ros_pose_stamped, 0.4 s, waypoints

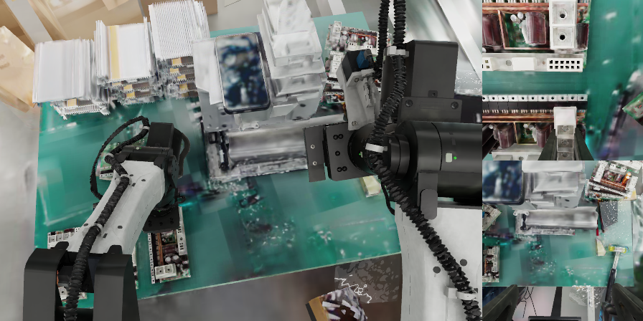R 275 -196 318, 50 1 -87, 1 -100 -1, 94. L 301 110 41, -1 16 -99, 100 2 0, 15. Camera 62 -15 802, 40 -7 -91, -16 -99 0
right_pose: {position: {x: 0.2754, y: -0.1955, z: 0.3180}, orientation: {x: -0.967, y: -0.001, z: -0.256, w: 0.007}}
right_gripper: {position: 0.0939}
left_pose: {position: {x: 0.3007, y: 0.1102, z: 0.0408}, orientation: {x: -0.700, y: -0.710, z: -0.054, w: 0.058}}
left_gripper: {position: 0.0153}

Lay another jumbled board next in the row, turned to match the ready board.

right_pose: {position: {x: 0.2754, y: -0.1955, z: 0.3181}, orientation: {x: -0.967, y: -0.001, z: -0.256, w: 0.007}}
right_gripper: {position: 0.0940}
left_pose: {position: {x: 0.3006, y: 0.1113, z: 0.0360}, orientation: {x: -0.701, y: -0.709, z: -0.052, w: 0.056}}
left_gripper: {position: 0.0000}
